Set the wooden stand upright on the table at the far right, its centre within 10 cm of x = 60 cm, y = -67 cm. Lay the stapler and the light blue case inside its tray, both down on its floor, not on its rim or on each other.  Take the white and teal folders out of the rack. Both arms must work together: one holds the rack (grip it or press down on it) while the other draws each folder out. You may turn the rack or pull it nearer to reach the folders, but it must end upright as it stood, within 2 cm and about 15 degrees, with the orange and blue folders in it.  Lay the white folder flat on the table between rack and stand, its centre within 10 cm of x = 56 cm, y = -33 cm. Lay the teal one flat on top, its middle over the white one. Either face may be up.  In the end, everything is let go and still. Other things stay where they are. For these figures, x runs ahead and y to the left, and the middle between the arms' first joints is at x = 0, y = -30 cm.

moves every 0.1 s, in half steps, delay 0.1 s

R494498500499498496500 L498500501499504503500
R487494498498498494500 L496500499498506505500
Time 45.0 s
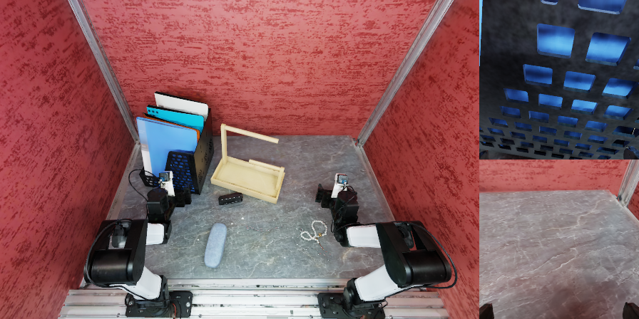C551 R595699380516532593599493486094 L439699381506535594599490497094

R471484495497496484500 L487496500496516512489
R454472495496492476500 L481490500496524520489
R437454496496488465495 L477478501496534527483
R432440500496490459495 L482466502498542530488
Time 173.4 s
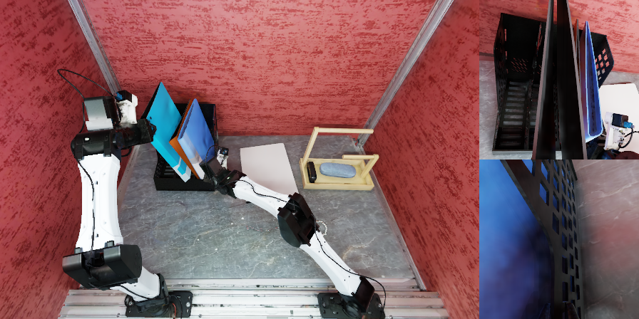C551 R474705403476562575594535501009 L432628382518557580596472498021

R500512494 L511498420502488499490
R500512494 L513502421500490500490
R500512494 L514506423499490498490
R500512494 L514506423499492498490
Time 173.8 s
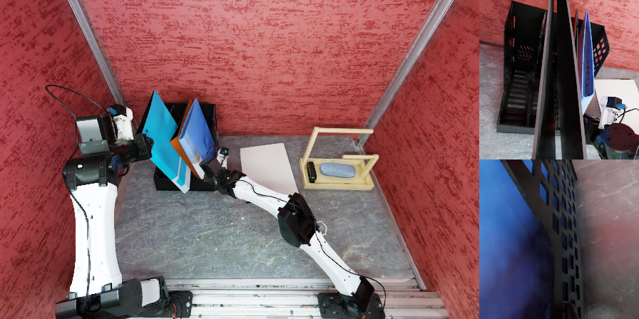C551 R474705403476562575594535501009 L434627367513555582596472503021

R500512494 L514508423497492499490
R500512494 L514508423497492499490
R500512494 L514510425497492499490
R500512494 L512512430496492499490
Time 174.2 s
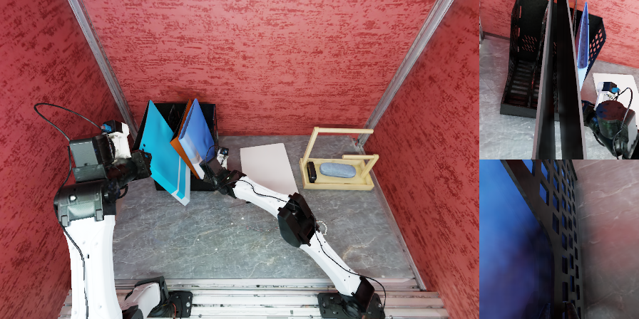C551 R474705403476562575594535501009 L436626352510554584596472507021

R500510494 L507512453496494499490
R500510494 L505512465496494499490
R500510494 L504516473495496498490
R500512494 L502516476496496499490
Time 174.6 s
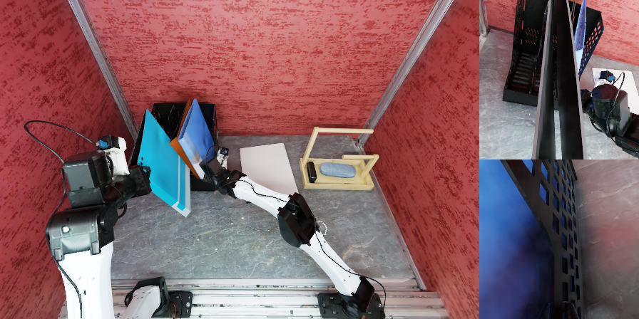C551 R474705403476562575594535501009 L438626343508554584595472509021

R500510494 L501510478
R500512494 L499508485496496501490
R500510494 L500508494
R500512494 L496506501
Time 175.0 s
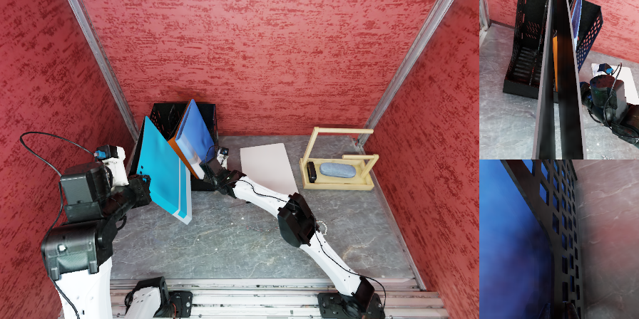C551 R474705403476562575594535501009 L440626336508554584595471509021

R500510494 L492506503499494503490
R500510494 L490502501499494503490
R500512494 L490502497501494504490
R500512494 L493502498499494504490
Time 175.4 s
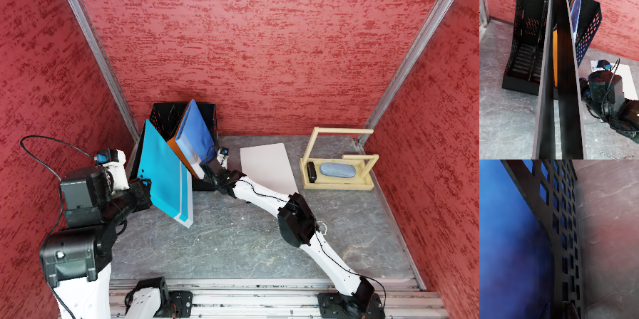C551 R474705403476562575594535501009 L440627334508555583595470510021

R500512494 L491502505499494504490
R500512494 L489504512499496503490
R500510494 L486502515499494503490
R500510494 L489502517
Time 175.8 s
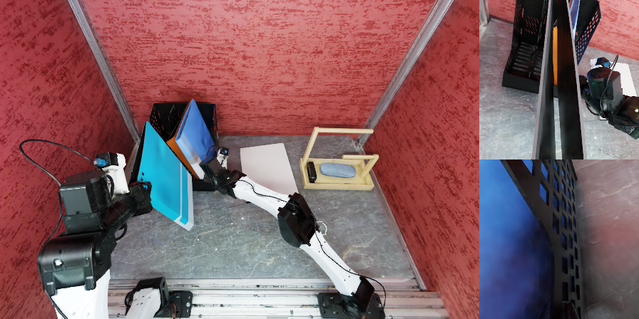C551 R474705403476562575594535501009 L441627333508555583595470511021

R500510494 L491502516
R500512494 L489500517
R500510494 L489500517
R500510494 L493500515
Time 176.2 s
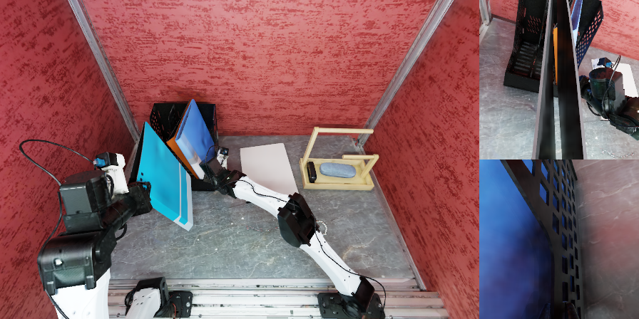C551 R474705403476562575594535501009 L440627333507555583595470512021

R500512494 L495496510
R500512494 L496494508
R500510494 L499494504
R500510494 L501496502
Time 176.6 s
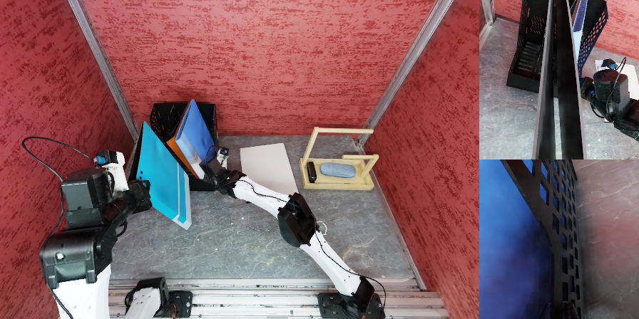C551 R474705403476562575594535501009 L439627335505556583595471513021

R500512494
R500512494
R500512494
R500510494
R501506496498500501514
R500500500
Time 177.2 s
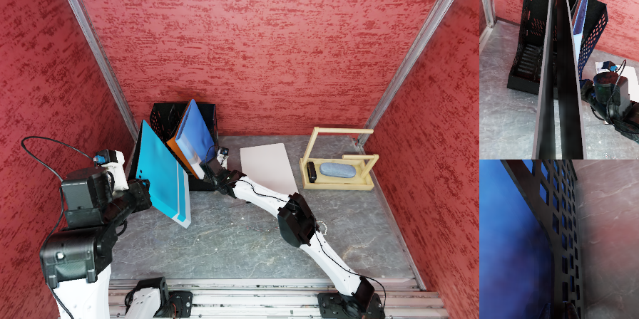C551 R474705403476562575594535501010 L439627335505555583595472513021

R502496499499500498511
R504490501502496495500
R505486496502494493500
R506482492504494492500
